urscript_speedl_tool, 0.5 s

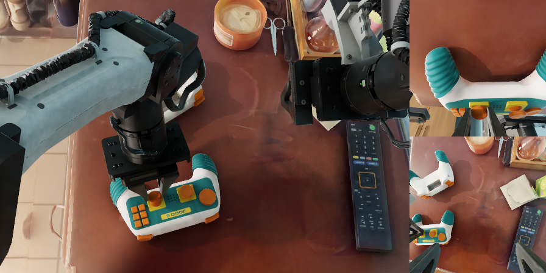R 178 500 306, -22 89 39, 97 15 19, 89. L -25 639 230, 11 95 -31, 96 -1 29, 19. Camera 703, 6 89 44, 100 -7 0

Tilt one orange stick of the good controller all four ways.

speedl(in_tool([0.000, 0.000, 0.000, 0.00, 0.00, 0.00]), a=5) # right
rq_move(12) # right
speedl(in_tool([0.000, 0.001, 0.000, 0.00, 0.14, 0.01]), a=5) # left
rq_move(219) # left
